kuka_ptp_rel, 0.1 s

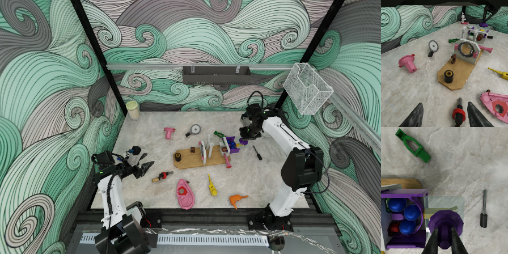R joints 9 105 92 -63 -1 1, 394 -234 148, 26 6 -96, 17 -99 -2, 17. L joints 34 53 36 -47 66 61, 231 273 193, 65 -67 -36, -71 -70 1, 58. Camera -132 66 861, 65 1 -76, 1 -100 0

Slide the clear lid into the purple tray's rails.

R: PTP_REL {A1 0.21, A2 0.00, A3 0.00, A4 0.01, A5 0.05, A6 0.22}
R: GRIP(0.0)
L: GRIP(58.9)
